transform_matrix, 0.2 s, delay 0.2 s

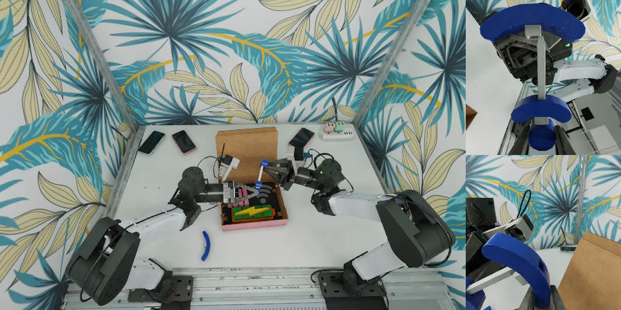R 300 -40 261, 28 95 14, 96 -28 0, 13. L 213 6 249, -1 -100 0, -49 0 87, 23. Camera -128 65 859, 62 0 -78, -2 -100 -2
right matrix: -0.036 0.961 0.275 0.300 -0.133 -0.278 0.951 -0.040 0.990 -0.003 0.138 0.261; gripper: 0.013
left matrix: 0.871 -0.491 -0.007 0.213 -0.006 0.003 -1.000 0.006 0.491 0.871 -0.001 0.249; gripper: 0.023

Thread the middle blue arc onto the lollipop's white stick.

right matrix: -0.059 0.965 0.254 0.295 -0.134 -0.260 0.956 -0.038 0.989 0.022 0.144 0.264; gripper: 0.006
left matrix: 0.871 -0.491 -0.005 0.212 -0.005 0.002 -1.000 0.007 0.491 0.871 -0.001 0.248; gripper: 0.016
